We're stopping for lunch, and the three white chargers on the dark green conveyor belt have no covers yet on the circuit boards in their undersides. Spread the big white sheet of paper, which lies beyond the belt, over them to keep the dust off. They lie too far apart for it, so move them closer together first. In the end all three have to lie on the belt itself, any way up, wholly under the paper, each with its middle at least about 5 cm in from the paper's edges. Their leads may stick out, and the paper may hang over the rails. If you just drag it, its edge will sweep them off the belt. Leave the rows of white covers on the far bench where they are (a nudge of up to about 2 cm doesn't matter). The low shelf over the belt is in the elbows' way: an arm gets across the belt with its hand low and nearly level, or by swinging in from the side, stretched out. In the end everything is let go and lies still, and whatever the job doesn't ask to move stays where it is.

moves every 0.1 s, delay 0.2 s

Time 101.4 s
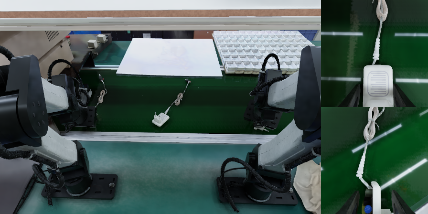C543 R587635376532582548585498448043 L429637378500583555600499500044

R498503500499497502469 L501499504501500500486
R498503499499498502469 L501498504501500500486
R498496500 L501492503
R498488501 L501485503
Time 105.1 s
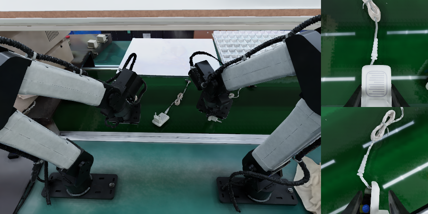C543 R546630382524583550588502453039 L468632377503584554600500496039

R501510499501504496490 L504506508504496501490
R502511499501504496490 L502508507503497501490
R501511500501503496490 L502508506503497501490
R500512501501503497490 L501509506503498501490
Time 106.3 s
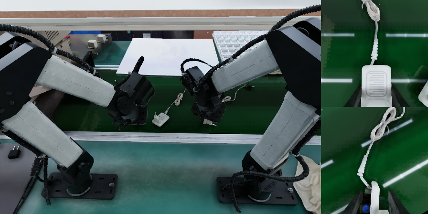C543 R543635382527583548587500451039 L473635379502583556600499499039

R502502499 L496503499
R502502497 L497503498
R502503496 L497504497
R502504496 L497504497
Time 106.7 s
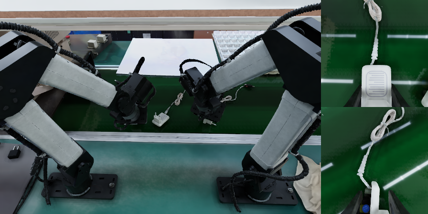C543 R543634383529582550586500450039 L472635380500582557600500500039

R502504496 L498503497
R502503497
R501502498
hold
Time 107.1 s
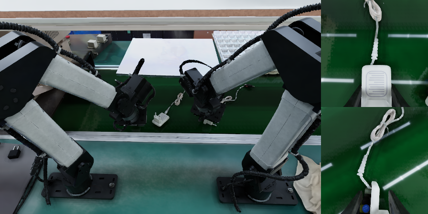C543 R543635382529582549586500449039 L471636379500582557600501500039

hold
R500501499499500500525 L500500500500501500520
R500501499499500500526 L500500500500501500520
R500501499499500500522 L500500500500501500515
hold
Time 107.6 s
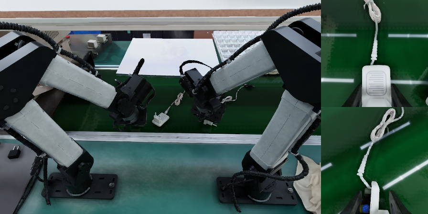C543 R544635382529582549586499449052 L471636379499582557600501500049

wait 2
R497491494 L500490493
R494482488 L500481487
R488465480 L500466476
R484449475 L498456467
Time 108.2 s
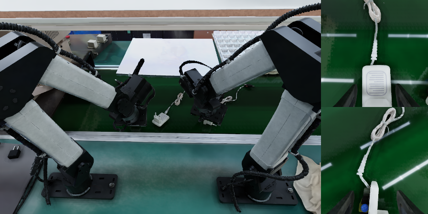C543 R543635381529582549586499450063 L472635379500582557600500499057

R486446477 L495457468498497502500
R493453477501503499500 L492460473497496502500
R504472481498504497500 L488477481497495504500
R508483486498504497500 L488488487497495504500
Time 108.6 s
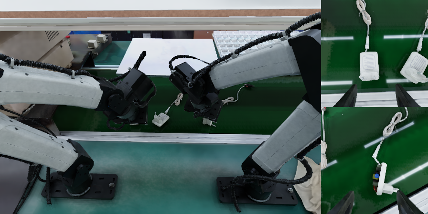C543 R535622375525582552588503453063 L475621370505581559600497495057

R508487493499503498500 L490494493498496503500
R505487497 L494492497499497502500
R503486499 L497491500
R502486500 L498490501
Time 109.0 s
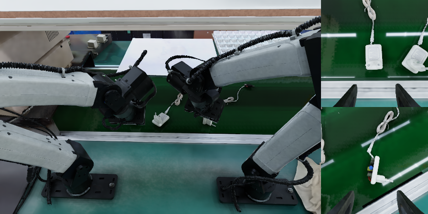C543 R536621372528583548587499451063 L472621367501583556600500497057

R501488501 L499491501
R501493501 L500493501
R501498500 L500496500
hold
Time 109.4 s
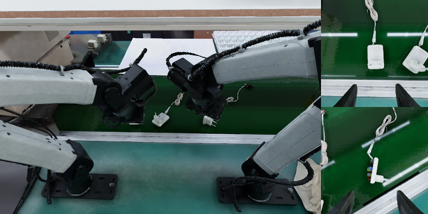C543 R537618372528582549587500450063 L472619367500583556600501499057

hold
hold
hold
hold
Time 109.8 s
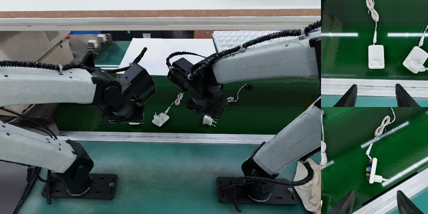C543 R537618372529582549587499450063 L471619367499583556600501499057

L500497500
L497489499502500499500
L492478496504501500500
L485466492507501500500
L476458487508502502500
L466456481509502504500
L456457475509502506500
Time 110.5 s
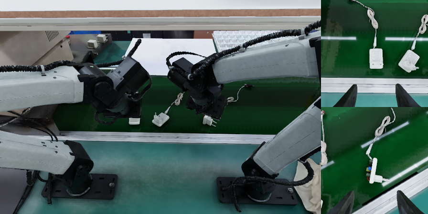C543 R537618372529582549587500450063 L469607365504577563600496499057

L447461470509502508500
L440467467508502509500
L436475466508501511500
L436484467507501511500
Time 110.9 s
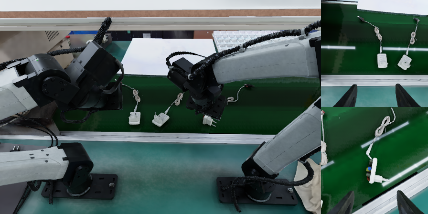C543 R537618372529582549587500450063 L459592359507568573600492498057

L439494469505501512500
L444500474504499511500
L454503479503499510500
L469506486502500509500
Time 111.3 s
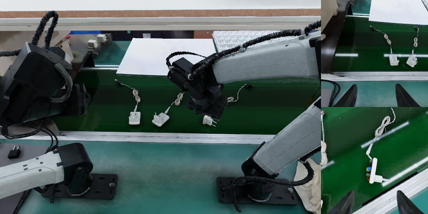C543 R537618372529582549587500450063 L441583348507559581600493496057

L483506493500501508500
L492505497499501507500
L497503499499501506500
L499502500500501504500
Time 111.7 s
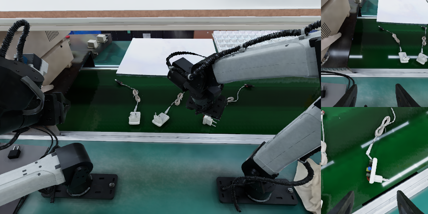C543 R537618372529582549587500450063 L432584343504557582600497497057

L500501501500501504500
L501501501500501503500
hold
hold
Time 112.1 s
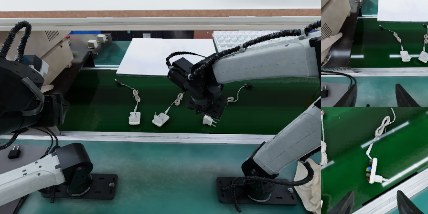C543 R537618372529582549587500450063 L431584343503557582600499496057

hold
hold
hold
L501501501
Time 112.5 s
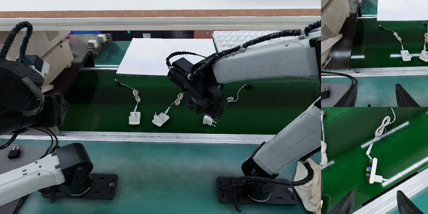C543 R537618372529582549587500450063 L431584343503557582600501495057

L502501501
L502501501
R493497500502499497500 L502501501
R485495500504498495500 L502501501
R472491500507497491492 L502500501
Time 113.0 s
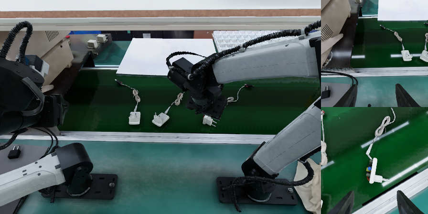C543 R537617372529582549587500450063 L431584343503557582600501496057

R468491498508498486492
R478493496507500486495
R482492496508501483493
R483490496508501481493
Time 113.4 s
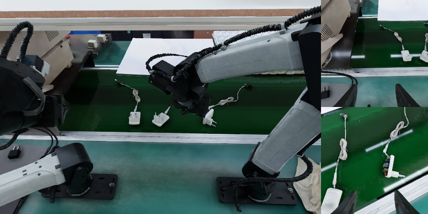C543 R524614373528577558590500456056 L431584343503557582600501496057

R480490497508500480500
R479491501507498479495
R481491505506497478495
R482493507505496478500
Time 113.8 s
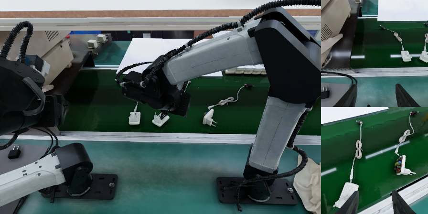C543 R512611373534568565591495459048 L431584343503557582600501496057

R481496511502494478500
R482499515500492477500
R480500519498491476500
R478502521497489475494
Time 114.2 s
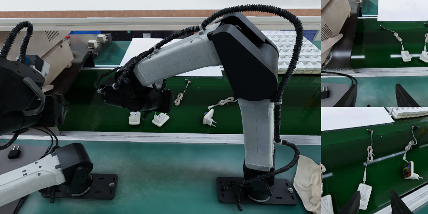C543 R501608377538559571591487462045 L431584343503557582600501496057

R478504523495488474494
R478506524495487473500
R490506516495490476500
R489507517495491476500
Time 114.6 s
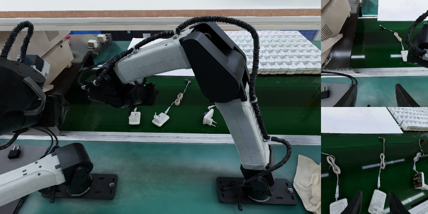C543 R488607384538554575593477470039 L431584343503557582600501496057

R486507521495491476500
R478508527495489475500
R490511519495492477500
R491512519495492476494
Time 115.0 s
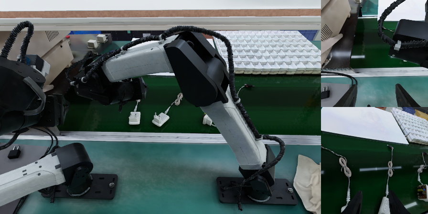C543 R479607390536550579592466480039 L431584343503557582600501496057

R486511521495491476494
R478511527495490475500
R489513519495493477500
R494516522494492474500
